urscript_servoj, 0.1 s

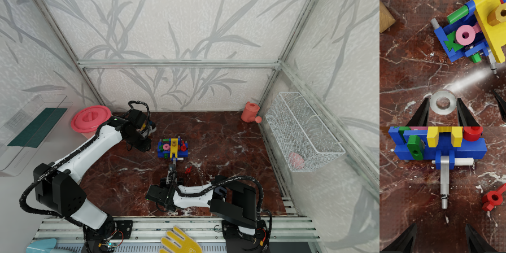R joints 74 109 60 -21 44 65, 215 30 38, 74 5 -67, 3 -100 -4, 65. L joints -22 97 87 -65 2 7, 337 165 158, 22 -13 -97, -49 -87 1, 31. Camera -53 -57 797, 64 0 -77, 0 -100 0
servoj([1.2995, 1.9099, 1.0491, -0.3642, 0.7738, 1.1413]) # right
rq_move(80) # right
servoj([-0.3813, 1.6948, 1.5112, -1.1365, 0.0401, 0.1280]) # left
rq_move(170) # left

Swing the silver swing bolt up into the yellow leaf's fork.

servoj([1.3035, 1.9287, 1.0594, -0.3825, 0.8172, 1.1489]) # right
rq_move(79) # right
rq_move(198) # left
